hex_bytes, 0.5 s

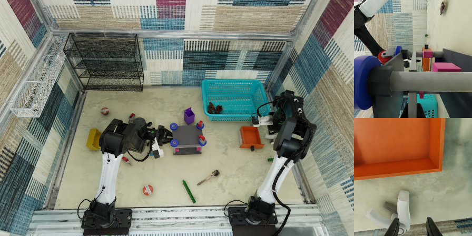R 494 925 574, 2 100 3, 13 -4 99, 31. L 7 900 508, 99 0 -17, 1 100 3, 6. Camera 982, 1 82 57, 100 -1 0

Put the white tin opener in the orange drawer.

7D080F8198147F17D4AC0800800800800800800FFF
